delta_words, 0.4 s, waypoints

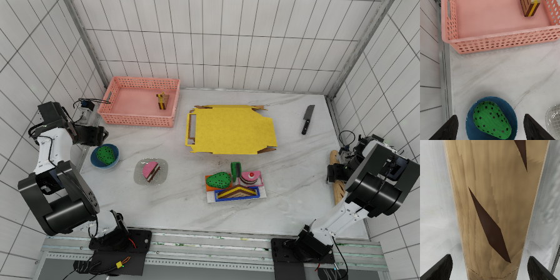R 504 834 366, 1 100 0, 98 -1 -18, 74. L -410 695 501, 12 77 63, 98 1 -19, 74. Camera 856, 1 83 56, 100 -1 0

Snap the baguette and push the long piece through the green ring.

R down 2 tipaway 0 close 4 L right 0 open 1
